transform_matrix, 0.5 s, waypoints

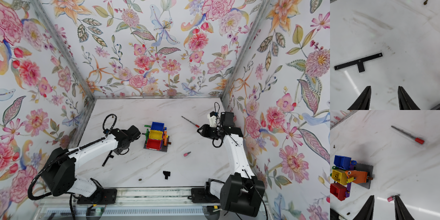R 300 -277 189, 50 43 -75, 0 -86 -50, 31. L 257 220 114, 37 43 -82, 81 -59 6, 41. Camera -120 -61 901, 64 0 -77, -1 -100 0
right matrix: 0.864 -0.001 0.503 0.300 -0.254 -0.864 0.435 -0.277 0.435 -0.503 -0.747 0.189; gripper: 0.031
left matrix: 0.454 0.808 0.375 0.257 0.687 -0.585 0.430 0.220 0.567 0.063 -0.821 0.114; gripper: 0.041

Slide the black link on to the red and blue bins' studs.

right matrix: 0.866 -0.008 0.499 0.300 -0.257 -0.865 0.431 -0.277 0.428 -0.502 -0.752 0.189
left matrix: 0.322 0.923 0.208 0.228 0.799 -0.383 0.463 0.256 0.507 0.017 -0.862 0.073; gripper: 0.042
